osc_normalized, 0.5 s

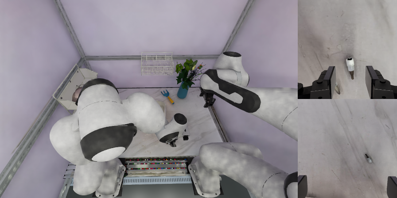R 335 -308 319, 1 0 -100, -100 1 -1, 85. L 165 -110 63, 0 0 -100, -100 -3 0, 33. Camera -117 53 893, 63 -1 -77, -1 -100 0

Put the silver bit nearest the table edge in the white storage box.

[0.000, 0.000, 0.000, 0.000, 0.000, 0.000, -1.00, -0.002, -0.003, -0.230, -0.001, 0.015, 0.022, 0.21]
